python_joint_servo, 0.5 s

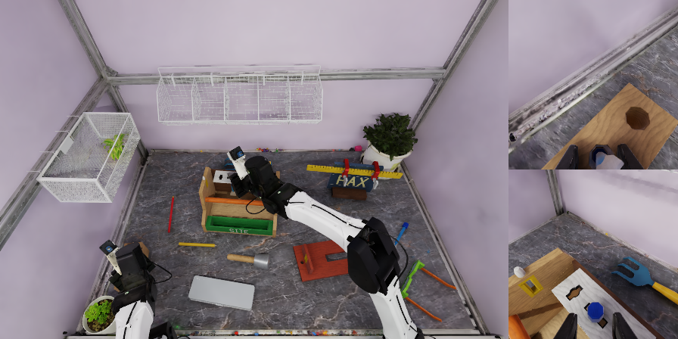R joints 44 128 109 -6 2 2, 478 140 199, 69 59 -41, 64 -76 -1, 27. L joints 23 48 18 -12 -23 -18, 217 461 87, 50 62 -61, 78 -63 0, 29. Camera -60 60 872, 64 1 -77, 0 -100 -2
right.servo_j([0.766, 2.229, 1.897, -0.106, 0.030, 0.036])
right.gripper.move(0.027)
left.servo_j([0.400, 0.835, 0.313, -0.204, -0.393, -0.320])
left.gripper.move(0.029)

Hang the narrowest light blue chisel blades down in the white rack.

right.gripper.move(0.026)
left.servo_j([0.401, 0.837, 0.314, -0.199, -0.381, -0.315])
left.gripper.move(0.000)
